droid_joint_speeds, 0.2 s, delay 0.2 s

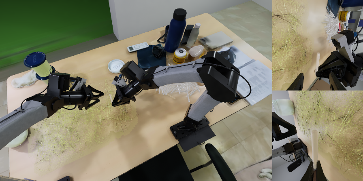R joints 38 88 48 -11 -40 54, 221 -40 113, -1 80 -60, -3 -60 -80, 7. L joints -37 95 62 -15 38 -54, 269 13 143, 4 -81 -59, 2 -59 81, 46. Camera -107 -8 742, 48 -21 -85, -42 -91 -1

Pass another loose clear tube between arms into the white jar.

[0.00, 0.01, -0.01, 0.01, 0.00, 0.00, 1.00, 0.01, 0.00, 0.01, -0.01, 0.01, 0.01, 0.50]
